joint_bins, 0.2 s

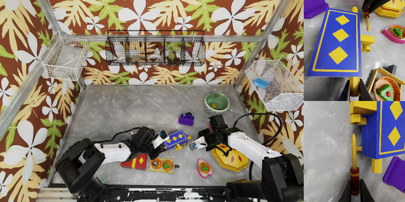R joints 11 78 40 -31 -20 -100, 261 -187 59, 26 41 -88, 85 35 41, 12. L joints -43 90 33 13 24 8, 220 1 59, 20 -75 -63, -90 -39 18, 15. Camera -117 59 888, 63 0 -78, 0 -100 0

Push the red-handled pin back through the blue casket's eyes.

132 129 128 130 130 132 0 128 128 128 128 128 128 14
